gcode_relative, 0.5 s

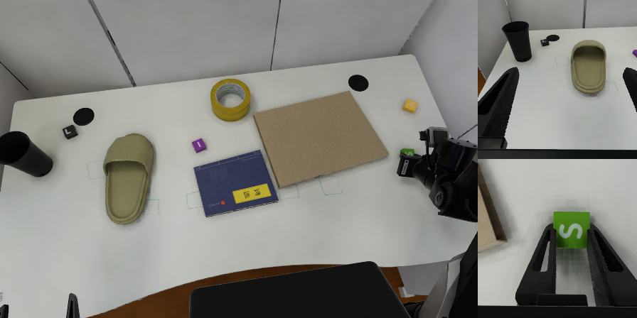R 361 -467 15, 69 -16 -71, -23 -97 0, 29. L 128 335 232, 100 2 -8, 1 -100 -5, 98. Camera 109 23 770, 38 -6 -92, -15 -99 0

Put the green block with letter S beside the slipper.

T1 G91 G1 X9.4 Y31.1 Z28.5 A0.2 B0.6 C4.4 S0.0
